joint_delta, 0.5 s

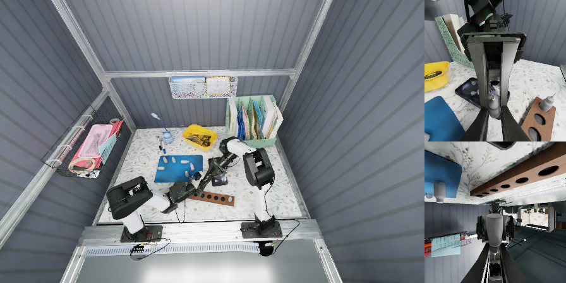R joints 23 118 88 -84 -62 63, 244 -42 138, -52 74 -42, -82 -57 2, 15. L joints -55 101 22 70 0 2, 239 -36 113, 57 -81 -15, -82 -58 -1, 20. Camera -130 -60 892, 63 -1 -77, -3 -100 -1

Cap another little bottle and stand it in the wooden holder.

R498501503497505496513 L500502501512498499495
